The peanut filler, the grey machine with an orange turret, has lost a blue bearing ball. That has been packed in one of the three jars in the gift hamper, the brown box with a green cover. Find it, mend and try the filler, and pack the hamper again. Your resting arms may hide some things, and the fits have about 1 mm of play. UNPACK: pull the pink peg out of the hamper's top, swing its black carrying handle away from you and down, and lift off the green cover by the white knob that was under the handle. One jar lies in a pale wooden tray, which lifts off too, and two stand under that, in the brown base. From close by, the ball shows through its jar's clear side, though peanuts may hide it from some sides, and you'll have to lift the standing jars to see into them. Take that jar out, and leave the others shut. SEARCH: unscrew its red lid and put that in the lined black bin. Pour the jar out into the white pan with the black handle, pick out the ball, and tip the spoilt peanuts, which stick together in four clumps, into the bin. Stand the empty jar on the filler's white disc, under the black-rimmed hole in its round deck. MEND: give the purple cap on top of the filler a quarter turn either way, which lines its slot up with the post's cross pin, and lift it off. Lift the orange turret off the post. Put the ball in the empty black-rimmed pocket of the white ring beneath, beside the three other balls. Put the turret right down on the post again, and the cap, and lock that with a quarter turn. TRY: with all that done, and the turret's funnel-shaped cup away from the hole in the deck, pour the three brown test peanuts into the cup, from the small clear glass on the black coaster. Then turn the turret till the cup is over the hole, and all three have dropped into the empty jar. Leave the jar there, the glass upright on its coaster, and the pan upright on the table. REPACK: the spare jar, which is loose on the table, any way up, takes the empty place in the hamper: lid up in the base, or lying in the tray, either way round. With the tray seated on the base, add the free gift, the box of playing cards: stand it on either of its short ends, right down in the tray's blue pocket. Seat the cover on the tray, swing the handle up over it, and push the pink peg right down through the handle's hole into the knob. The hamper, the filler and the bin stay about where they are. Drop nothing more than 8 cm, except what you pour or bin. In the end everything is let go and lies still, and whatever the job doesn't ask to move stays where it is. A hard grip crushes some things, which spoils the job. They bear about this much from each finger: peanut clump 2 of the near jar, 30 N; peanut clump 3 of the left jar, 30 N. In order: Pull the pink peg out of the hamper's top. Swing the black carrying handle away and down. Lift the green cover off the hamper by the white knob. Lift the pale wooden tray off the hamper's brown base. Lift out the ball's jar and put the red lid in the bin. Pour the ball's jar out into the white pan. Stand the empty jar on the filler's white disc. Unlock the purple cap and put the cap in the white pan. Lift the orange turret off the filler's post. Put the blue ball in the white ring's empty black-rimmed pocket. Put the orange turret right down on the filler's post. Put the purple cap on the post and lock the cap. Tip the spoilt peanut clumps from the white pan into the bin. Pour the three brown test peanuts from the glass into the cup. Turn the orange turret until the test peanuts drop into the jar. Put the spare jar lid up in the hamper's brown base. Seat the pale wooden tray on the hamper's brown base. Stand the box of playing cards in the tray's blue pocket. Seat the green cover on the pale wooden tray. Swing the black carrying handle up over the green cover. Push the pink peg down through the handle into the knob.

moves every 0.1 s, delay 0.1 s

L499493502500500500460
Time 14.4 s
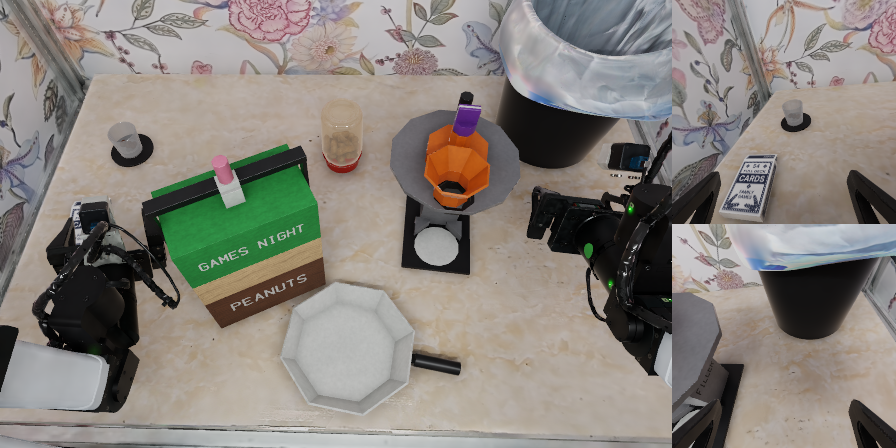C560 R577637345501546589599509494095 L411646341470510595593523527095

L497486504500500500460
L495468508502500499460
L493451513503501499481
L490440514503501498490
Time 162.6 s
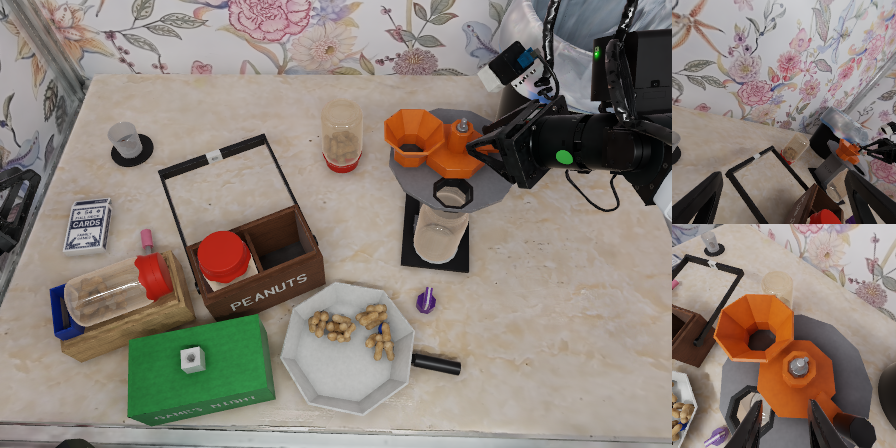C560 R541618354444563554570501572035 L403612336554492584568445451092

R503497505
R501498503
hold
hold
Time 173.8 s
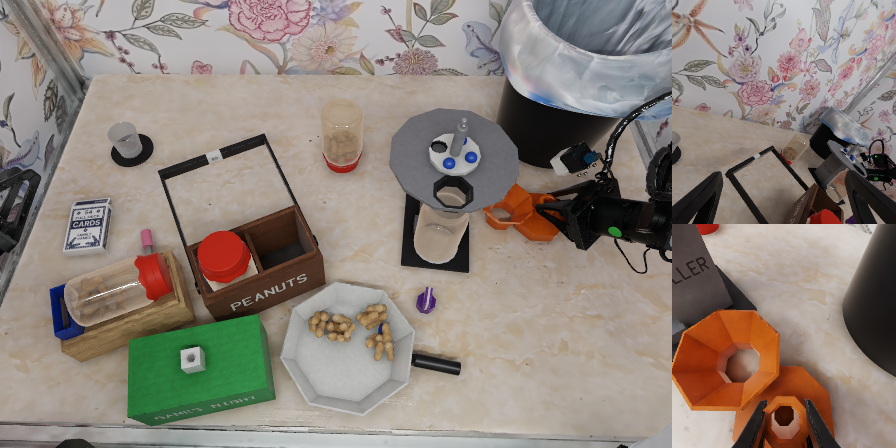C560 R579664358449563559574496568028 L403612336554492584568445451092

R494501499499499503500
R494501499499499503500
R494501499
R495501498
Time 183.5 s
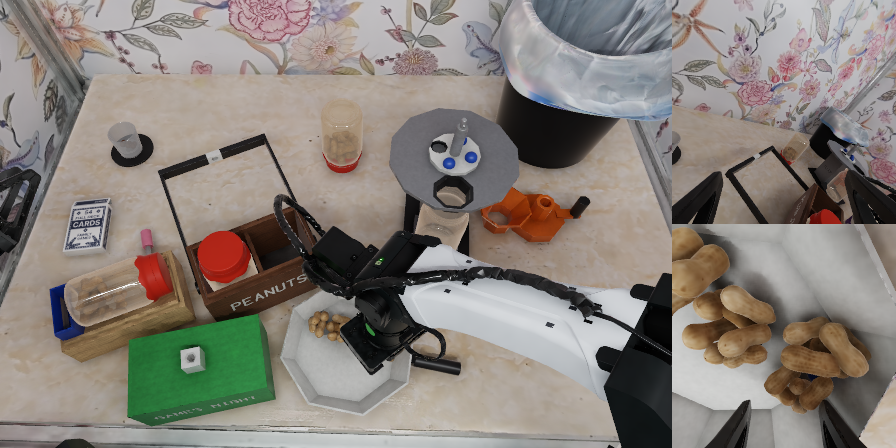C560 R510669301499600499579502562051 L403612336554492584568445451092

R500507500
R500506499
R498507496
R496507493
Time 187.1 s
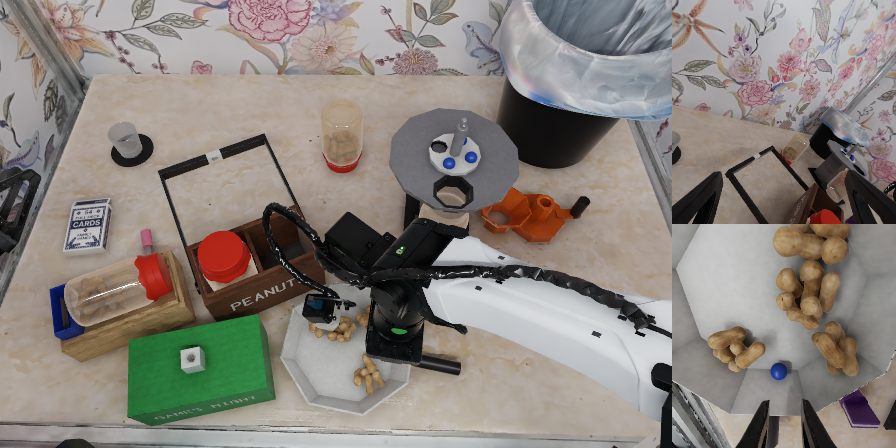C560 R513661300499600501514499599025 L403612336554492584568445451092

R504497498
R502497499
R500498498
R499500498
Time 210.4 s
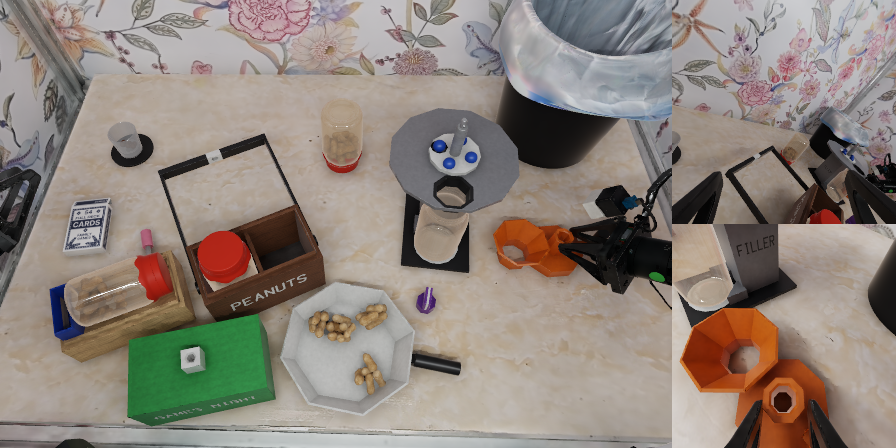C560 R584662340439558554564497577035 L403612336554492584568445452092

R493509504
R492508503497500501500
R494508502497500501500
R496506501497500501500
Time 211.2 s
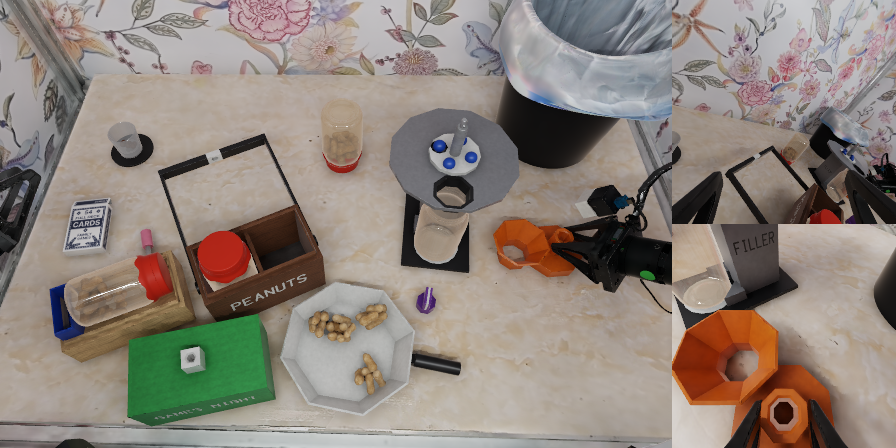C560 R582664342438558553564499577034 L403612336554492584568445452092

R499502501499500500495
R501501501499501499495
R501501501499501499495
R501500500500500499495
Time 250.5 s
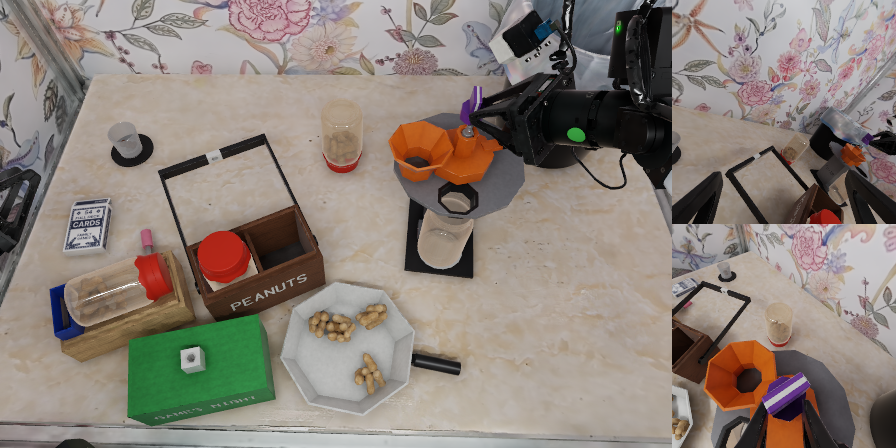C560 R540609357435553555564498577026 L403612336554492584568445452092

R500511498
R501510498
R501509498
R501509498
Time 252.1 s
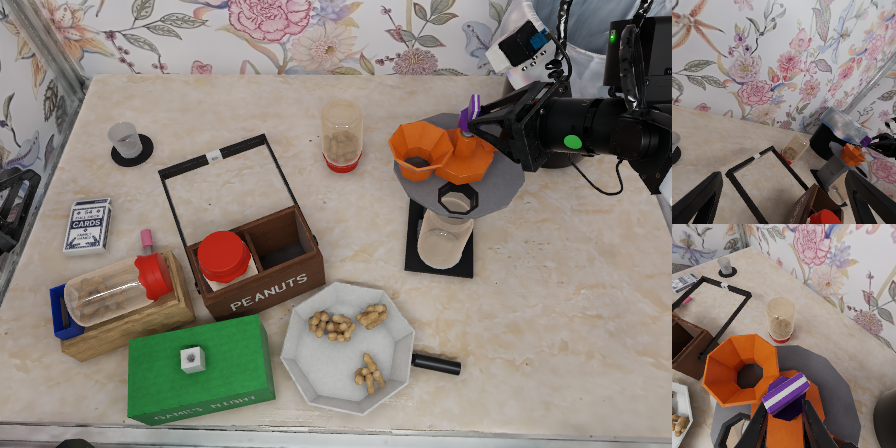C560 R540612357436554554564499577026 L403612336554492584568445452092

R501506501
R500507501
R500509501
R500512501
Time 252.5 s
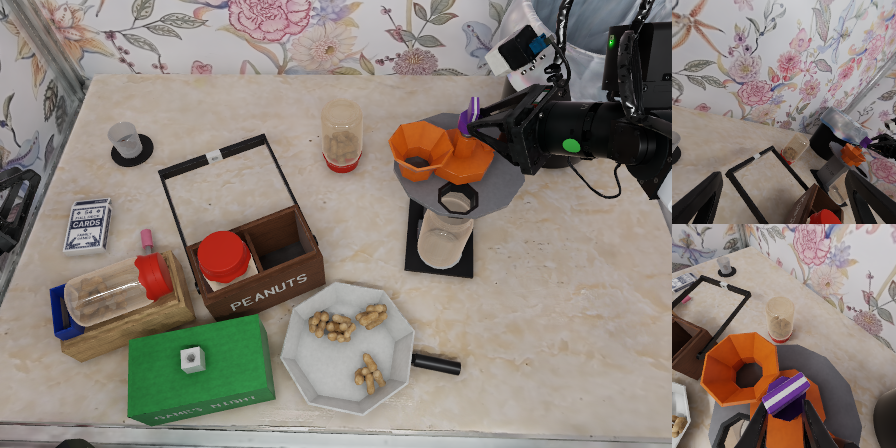C560 R540613356436553555564498577026 L403612336554492584568445452092

R500513501
R500514501
R500514501496500500500
R500513501496500500500
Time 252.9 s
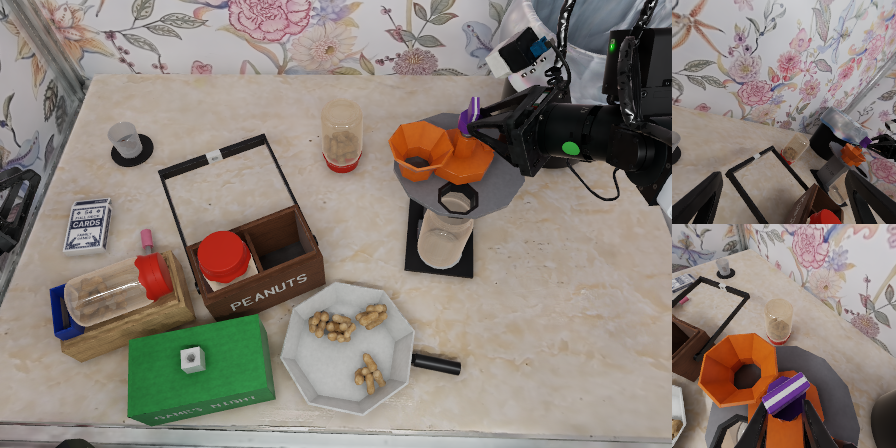C560 R540613357436552556564496577026 L403612336554492584568445452092

R500514500495500500500
R500513500495500500500
R500514500495500500500
R500513500496500500500
R500513500496500500500
R499513500495500500500
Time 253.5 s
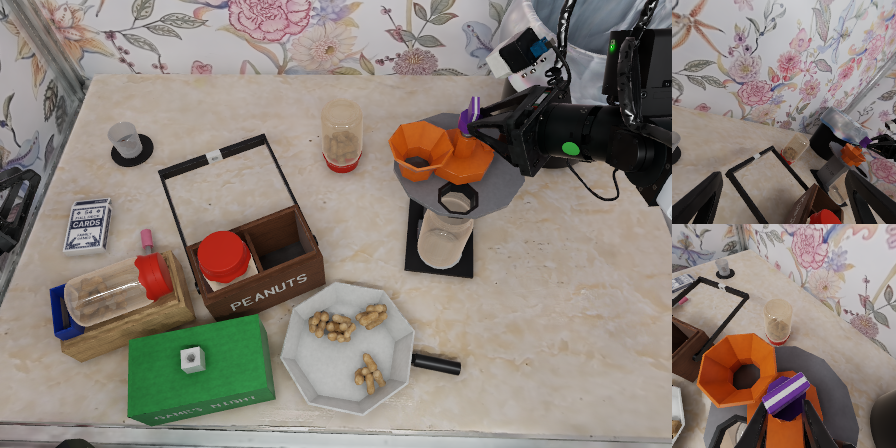C560 R540613357436552556564496577026 L403612336554492584568445452092

R498510499496499500500
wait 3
R499501500499502500500
R499501499499504500500
R499501499499510500500
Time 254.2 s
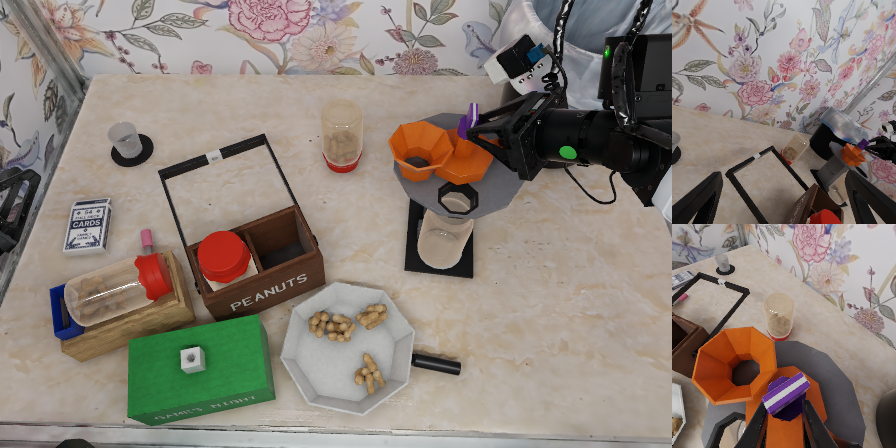C560 R540616357436553555564498577026 L403612336554492584568445452092

R499501499499516500500
R499501499500522500500
R499501499499526501500
R499501500499528502500
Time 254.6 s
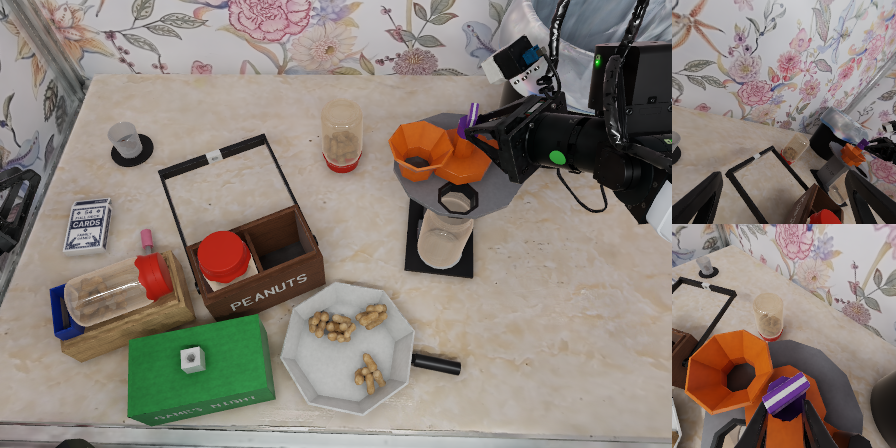C560 R540616357445554564574497567026 L403612336554492584568445452092

R499501500499529503500
R499501500499529503500
R499501500499529503500
R499501500500529504500
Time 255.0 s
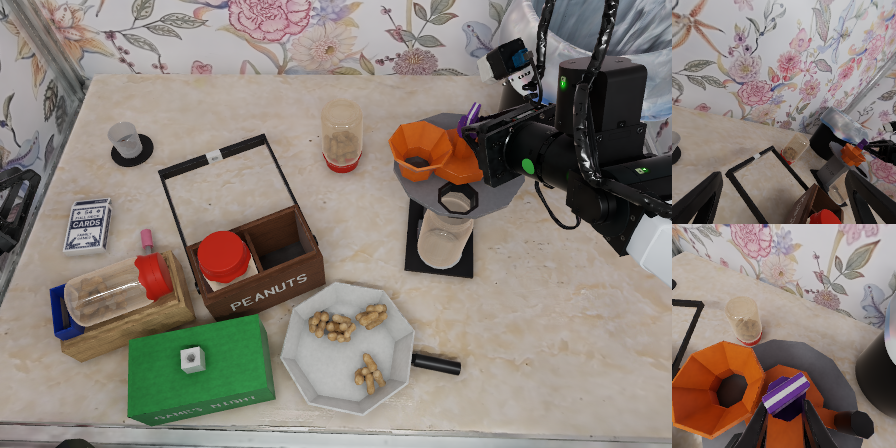C560 R540616357468555577591496541026 L403612336554492584568445452092

R500501500500529504500
R500502500501529504500
R500501500501529505500
R500501501500529504500
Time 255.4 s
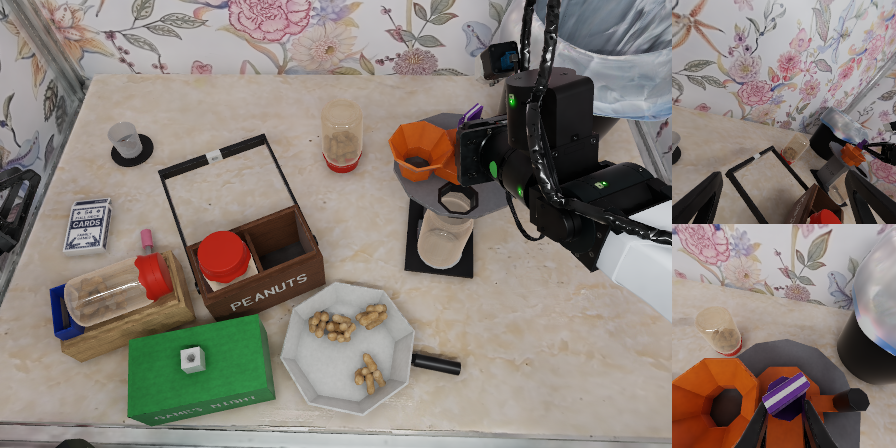C560 R539616357488554583598496517026 L403612336554492584568445452092

R501501501500529504500
R501502501500529504500
R501502501501529505500
R502502501501529505500
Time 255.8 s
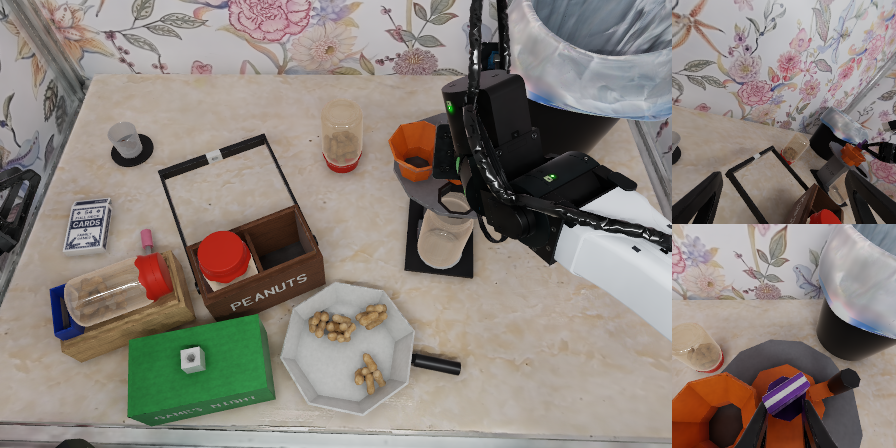C560 R539616357512554583599495489026 L403612336554492584568445452092

R502502501501529505500
R502502501501529505500
R502502501502529505500
R503502501503527506500
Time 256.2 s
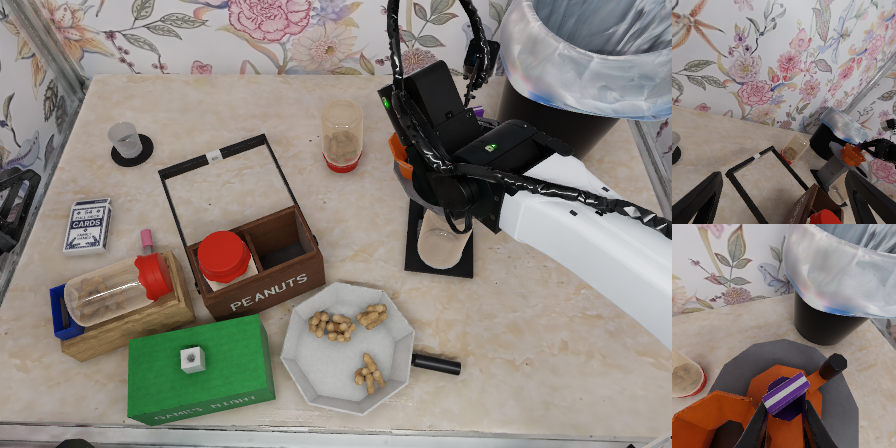C560 R538616357538554575591493459026 L403612336554492584568445452092

R503502500503525506500
R503502500503520507500
R503502500503516506500
R503502500503511506500
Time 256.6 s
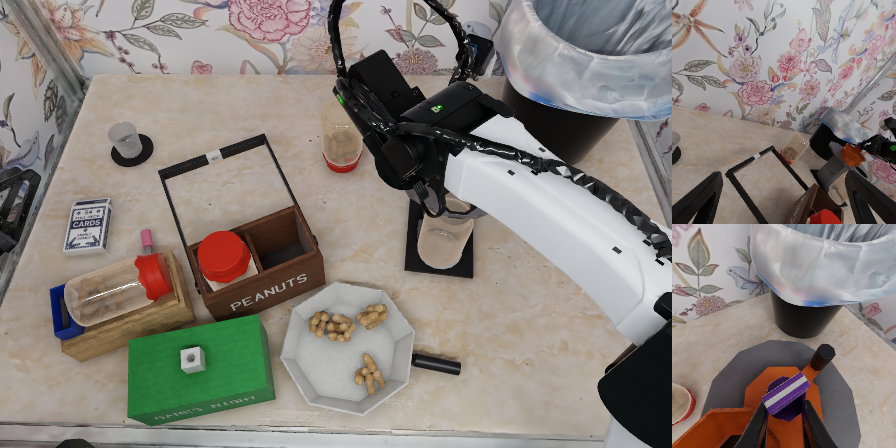C560 R538616358551553567582494443026 L403612336554492584568445452092

R503502500502507505500
R503502500502504504500
R502502501501502504500
R502502501501502503500
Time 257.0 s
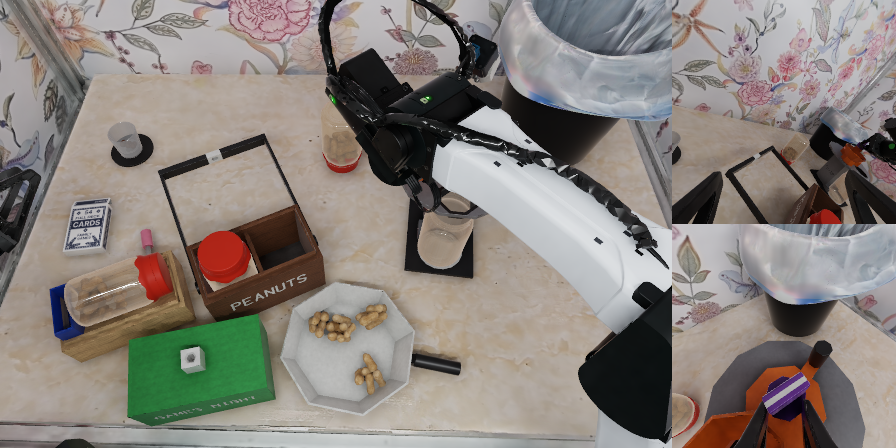C560 R538616358553553566578498438026 L403612336554492584568445452092

R502502501
R502502501
R501502500
hold
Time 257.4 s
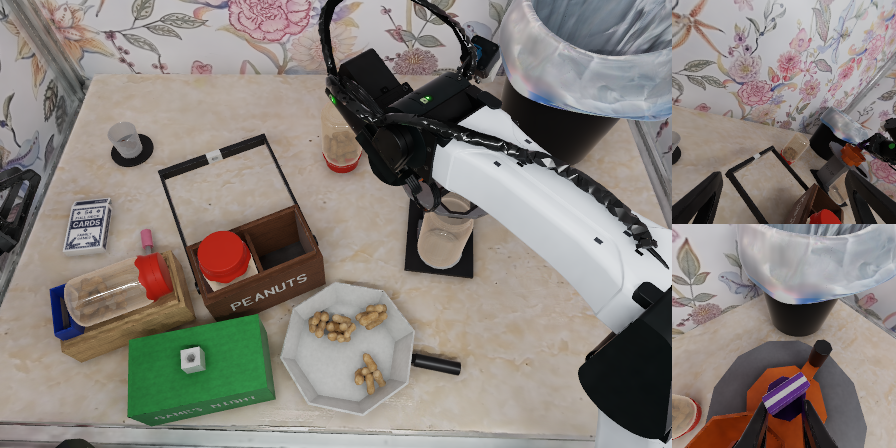C560 R538616358553553566578500437026 L403612336554492584568445452092

hold
hold
hold
R500501500499499500518
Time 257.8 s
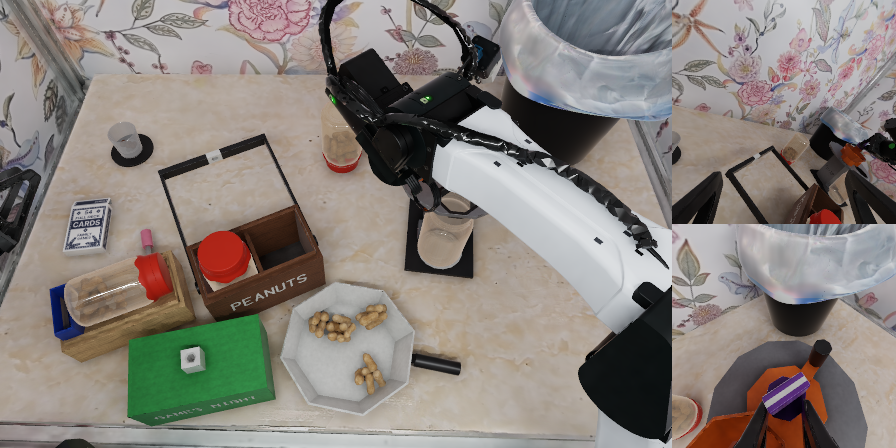C560 R538616358553553566577500437026 L403612336554492584568445452092

R500501500499499500518
R501498500500500499512
R502491502503501499500
R503489502504501498500
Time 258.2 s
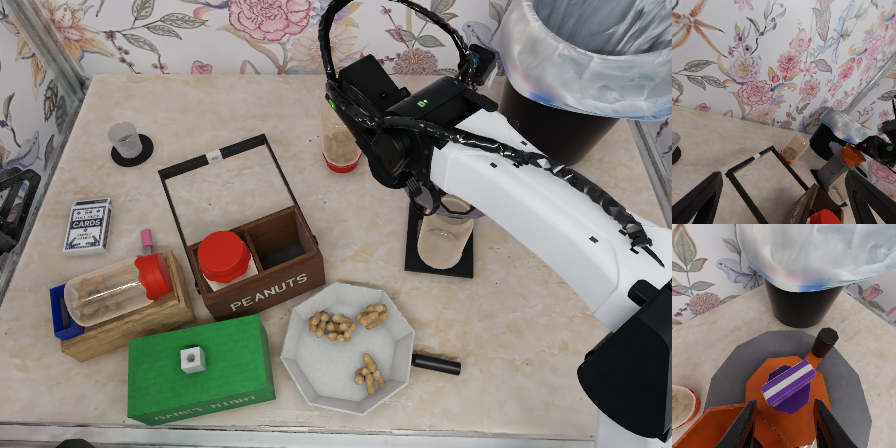C560 R537619357551557564578499438044 L403612336554492584568445452092

R503489502504501498500
R503489502504501498500
R503489502504501498500
R500484499503501499500
R497480496
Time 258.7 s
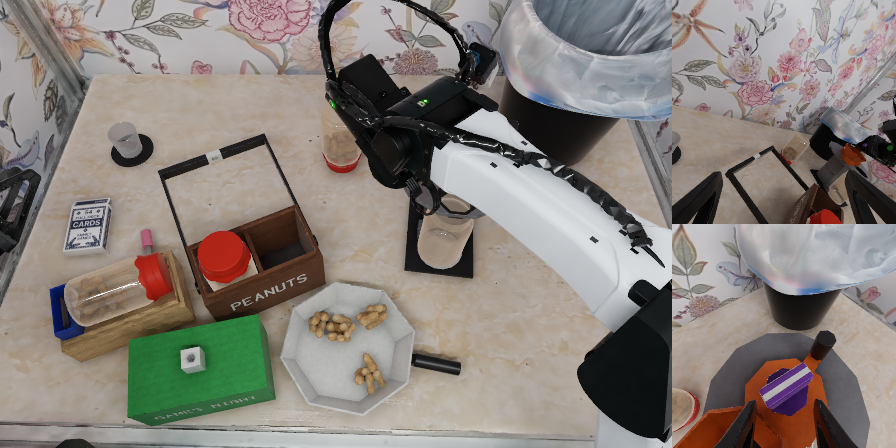C560 R538617357552555565578499437044 L403612336554492584568445452092

R494476491
R493477486
R491484484498497498500
R492490484497495497500
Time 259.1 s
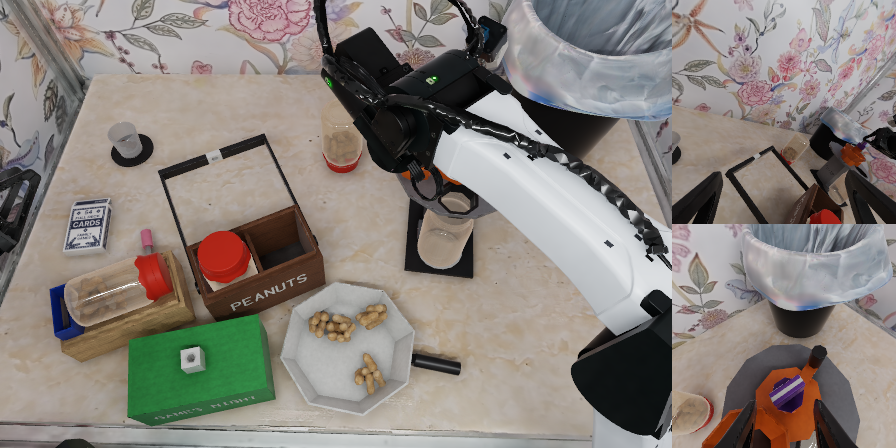C560 R536607356551554567578503438044 L403612336554492584568445452092

R495496484496492496500
R496494484496489497500
R496494481496484497500
R493492482498480499500
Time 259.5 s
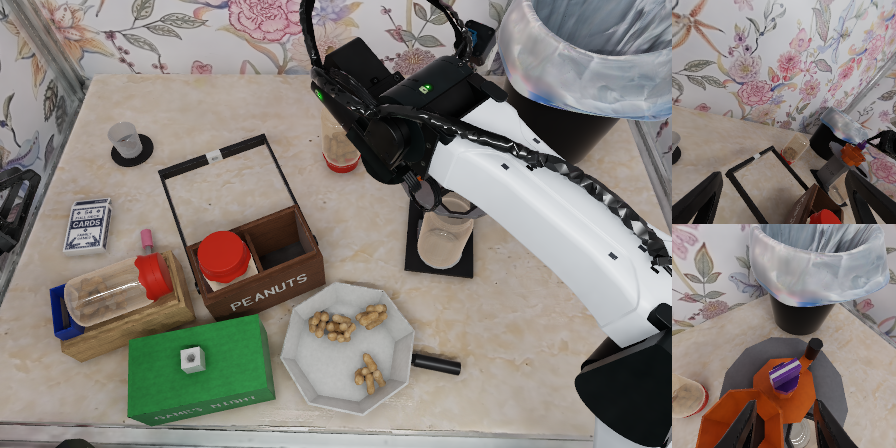C560 R535608352550554568582495444044 L403612336554492584568445452092

R490496481497475500500
R486499483497472501500
R483503485497470501495
R480505486498469500495
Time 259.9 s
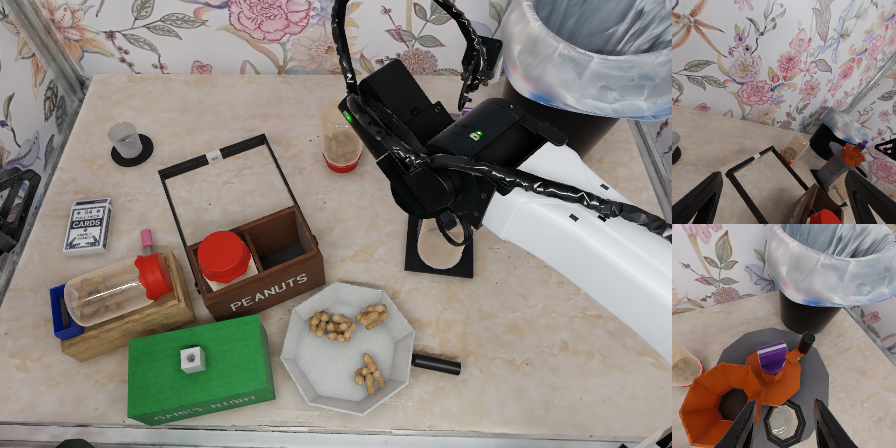C560 R536608345537555575592490462042 L403612336554492584568445452092

R478507486498468500490
R477507485499467500490
R478507484499466500490
R478506484500466499490
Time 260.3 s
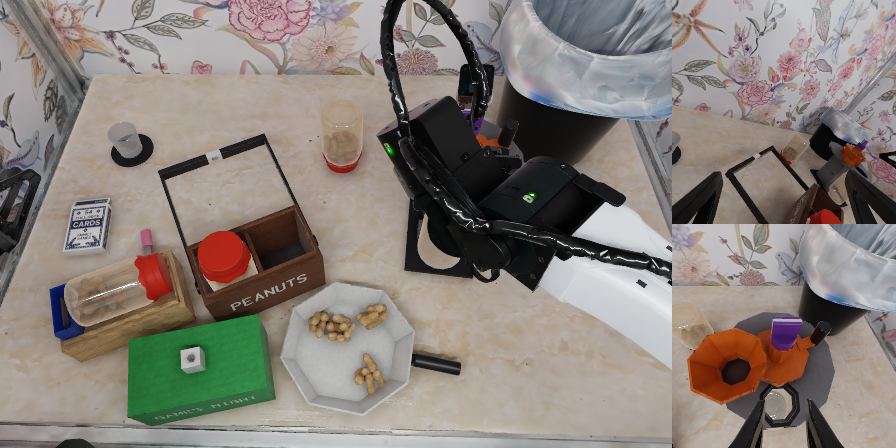C560 R534612340518557580598485488028 L403612336554492584568445452092

R479506484501466499490
R479507484501466499493
R479509482501466499500
R480509482502467499500
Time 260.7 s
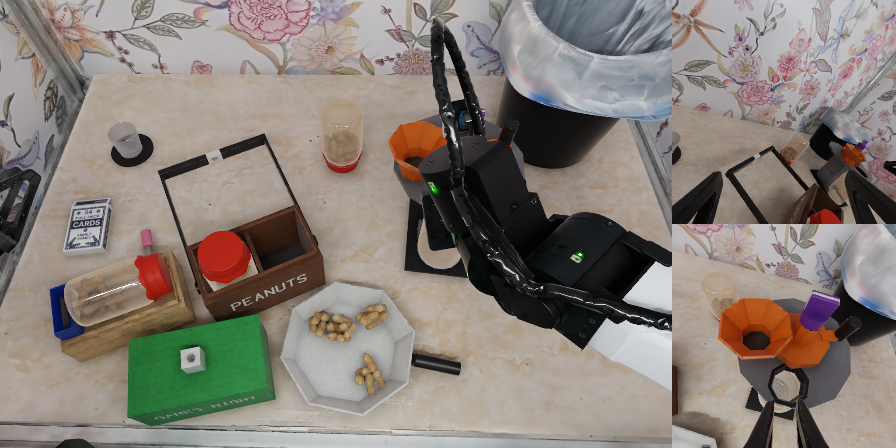C560 R532616333498559581596480517018 L403612336554492584568445452092

R481510481503467499500
R481510480503466498500
R481510479504466498500
R480510478505466499500
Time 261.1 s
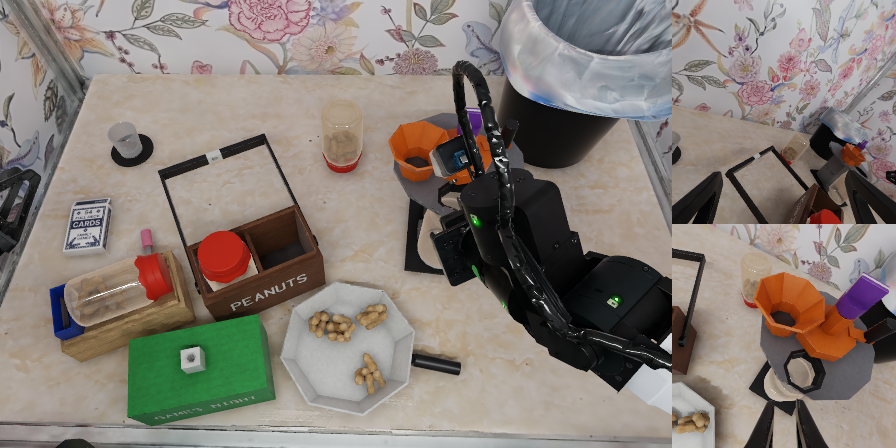C560 R530621327480560578587474542018 L403612336554492584568445452092

R479512475505466499500
R480513474505466499500
R480513473506465499500
R480514472507465499500
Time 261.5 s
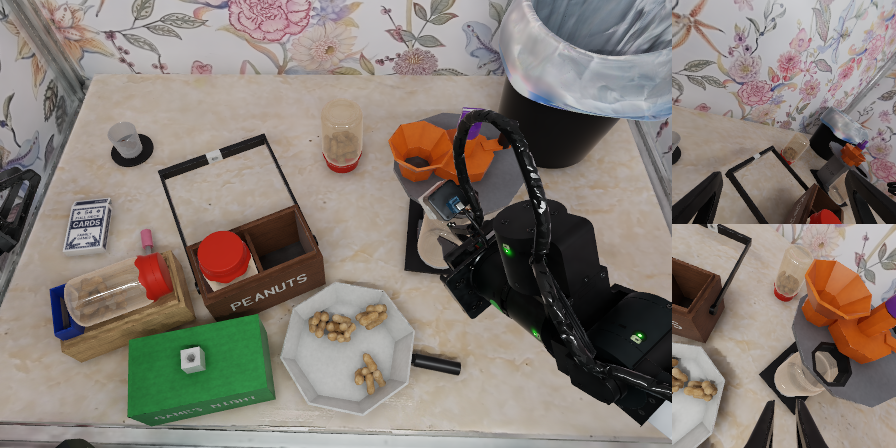C560 R529628320464560571571469563018 L403612336554492584568445452092

R480515470507465499500
R479515468507465500500
R480516467507465500500
R481517466507465500500
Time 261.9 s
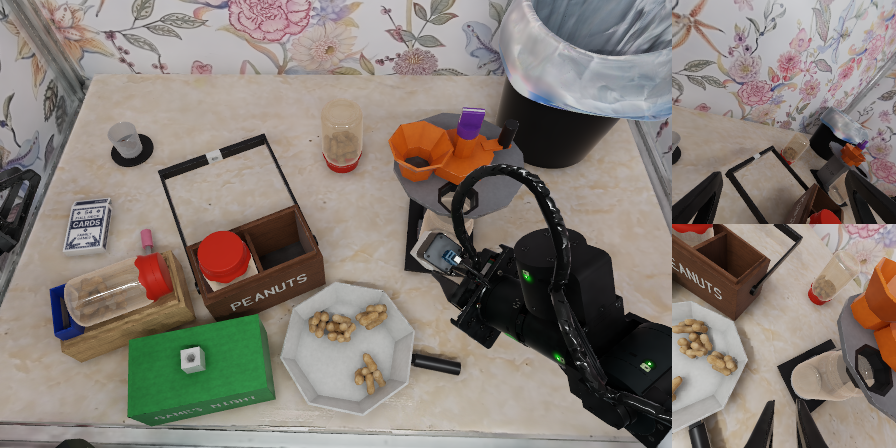C560 R527634313451561562552464577018 L403612336554492584568445452092

R481517465507465500500
R482516464507465500500
R483516464507465500500
R484516463507465500500
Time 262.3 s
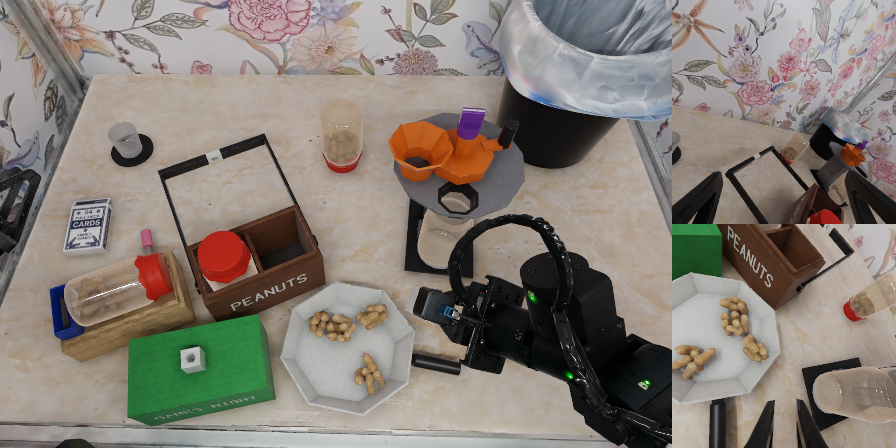C560 R525643304438563547524458588018 L403612336554492584568445452092

R484517463506465501500
R485518462506464501500
R485518461505465501500
R486520461504465501500
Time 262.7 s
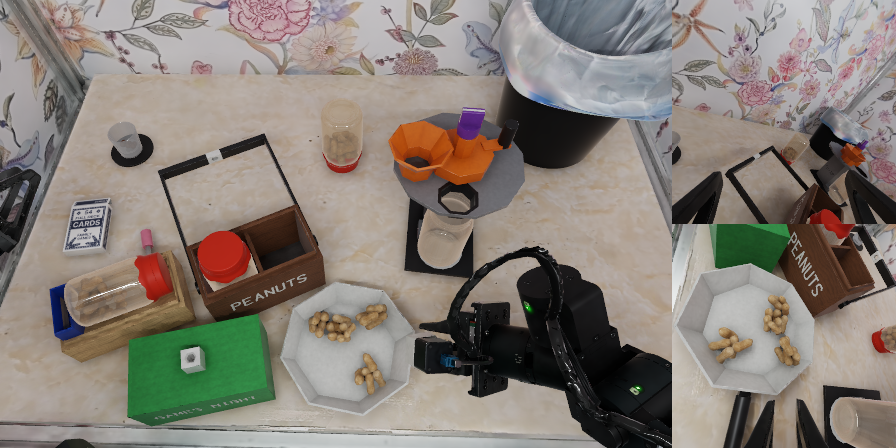C560 R523648297431564534500453589018 L403612336554492584568445452092

R486521460504465501500
R486520462503467502500
R487515467502473503500
R486511470501476505500
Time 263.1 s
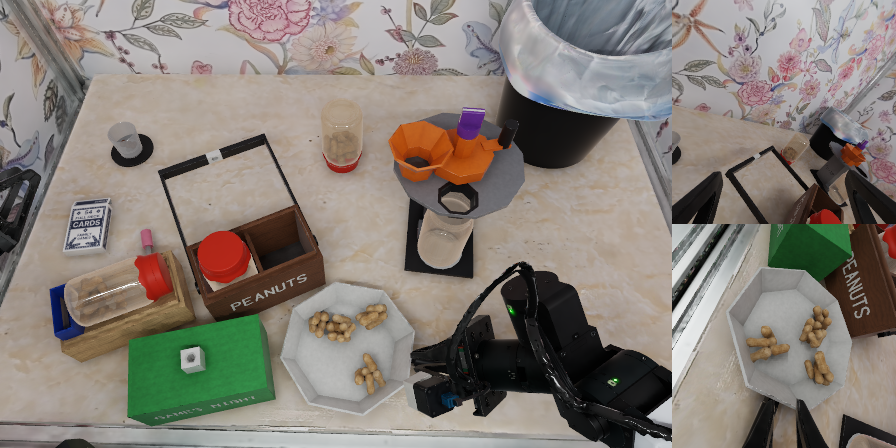C560 R521656289428568516473451583018 L403612336554492584568445452092

R486507474501479506500
R486507476500481506500
R487505478500483506500
R488504479499484506500
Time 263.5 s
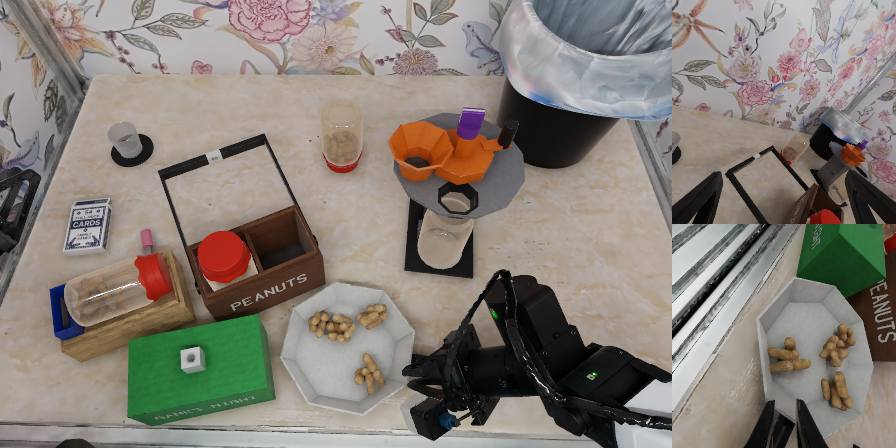C560 R518660286427568508461450577018 L403612336554492584568445452092

R491501481499487506500
R491502482498488506500
R490501482498489507500
R489503481497488506500
